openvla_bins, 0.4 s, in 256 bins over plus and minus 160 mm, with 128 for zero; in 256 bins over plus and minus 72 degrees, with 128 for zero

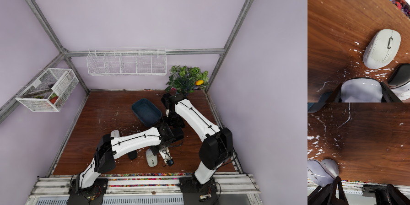R 103 161 697, -2 71 70, 99 -6 9, 83. L 23 270 687, -12 54 83, -85 37 -37, 55. Camera 798, 0 -63 -78

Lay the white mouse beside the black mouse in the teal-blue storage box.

93 128 125 128 128 128 243 110 131 125 129 135 137 103
